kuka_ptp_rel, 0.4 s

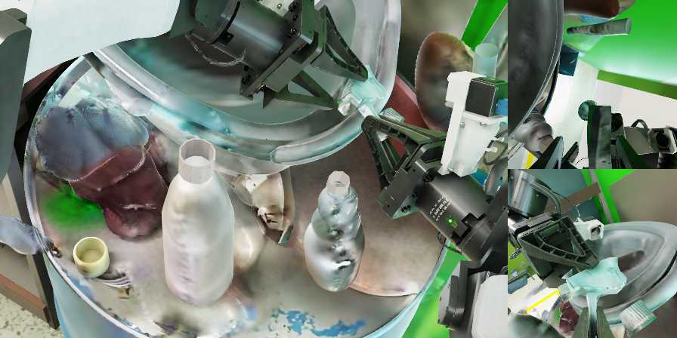R joints -4 92 25 64 -50 22, 369 -123 224, 68 73 -4, 65 -63 -42, 8. L joints -23 115 91 -27 51 -50, 405 -81 234, 7 -87 -48, 10 -48 87, 50. Camera -116 -36 784, 58 3 -81, 18 -98 10

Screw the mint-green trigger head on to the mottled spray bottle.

R: GRIP(0.0)
L: PTP_REL {A1 -1.25, A2 1.15, A3 0.10, A4 1.99, A5 -0.94, A6 -1.38}
